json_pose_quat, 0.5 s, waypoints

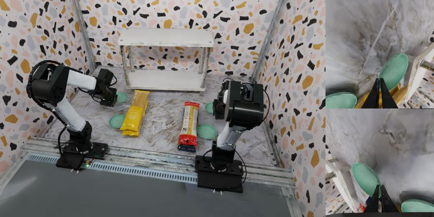R 294 -306 53, 52 7 -85, -84 -13 -52, 5. L 302 258 58, 51 -7 -86, 85 -12 52, 5. Camera -476 -133 770, 73 11 -68, 15 -99 0
{"right": {"position": [0.294, -0.306, 0.053], "rotation": [0.205, -0.728, 0.628, -0.180], "gripper": 0.005}, "left": {"position": [0.302, 0.258, 0.058], "rotation": [0.203, 0.726, 0.633, 0.176], "gripper": 0.005}}

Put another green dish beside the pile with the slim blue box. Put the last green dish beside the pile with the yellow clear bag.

{"right": {"position": [0.293, -0.275, 0.024], "rotation": [0.221, -0.743, 0.606, -0.181], "gripper": 0.000}, "left": {"position": [0.298, 0.223, 0.023], "rotation": [0.220, 0.744, 0.605, 0.179], "gripper": 0.000}}
